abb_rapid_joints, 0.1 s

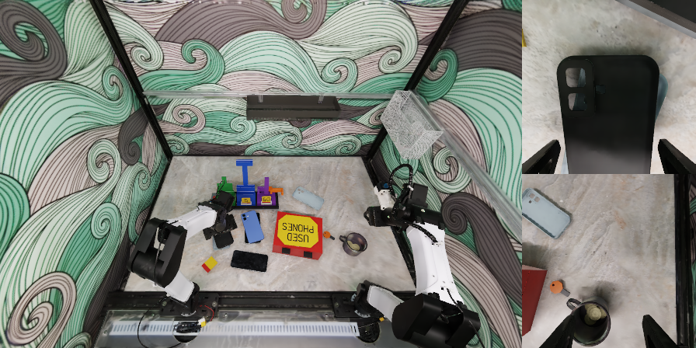R joints -20 65 59 -55 -12 -20, 266 -366 191, 52 3 -85, 6 -100 0, 59. L joints -20 92 48 -37 -8 -44, 277 229 28, 20 8 -98, 41 -91 1, 89. Camera -120 60 894, 64 0 -77, 0 -100 1
T_ROB_R: MoveAbsJ [-20.0,64.6,58.6,-55.1,-11.8,-20.3], vmax, fine, tool0;
T_ROB_R: g_MoveTo 59.5;
T_ROB_L: MoveAbsJ [-19.9,92.0,48.2,-37.1,-8.5,-43.9], vmax, fine, tool0;
T_ROB_L: g_MoveTo 89.4;

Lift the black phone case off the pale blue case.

T_ROB_R: g_MoveTo 60.3;
T_ROB_L: g_MoveTo 85.6;
